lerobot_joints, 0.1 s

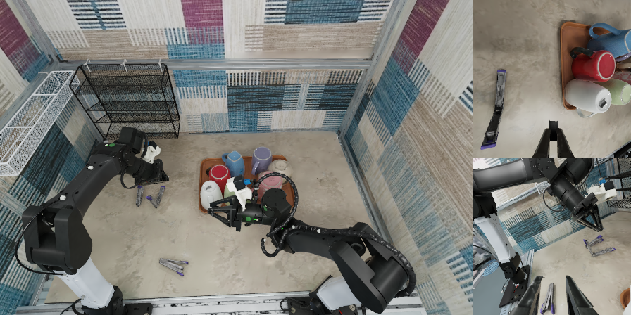R joints 36 82 29 54 -45 26, 233 9 222, 17 99 1, 89 -14 -43, 27. L joints -8 100 87 -56 22 -14, 386 184 161, 25 -42 -87, -3 -91 42, 7. Camera -123 -58 883, 64 -1 -77, -3 -100 -2
{"right_j1.pos": 35.7, "right_j2.pos": 81.7, "right_j3.pos": 28.7, "right_j4.pos": 54.0, "right_j5.pos": -44.6, "right_j6.pos": 25.6, "right_grip.pos": 30, "left_j1.pos": -8.3, "left_j2.pos": 100.3, "left_j3.pos": 86.8, "left_j4.pos": -56.5, "left_j5.pos": 21.8, "left_j6.pos": -13.7, "left_grip.pos": 8}

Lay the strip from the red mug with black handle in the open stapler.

{"right_j1.pos": 36.1, "right_j2.pos": 79.5, "right_j3.pos": 31.0, "right_j4.pos": 44.2, "right_j5.pos": -46.8, "right_j6.pos": 9.1, "right_grip.pos": 30, "left_j1.pos": -7.5, "left_j2.pos": 108.2, "left_j3.pos": 94.8, "left_j4.pos": -66.0, "left_j5.pos": 9.1, "left_j6.pos": -5.8, "left_grip.pos": 5}
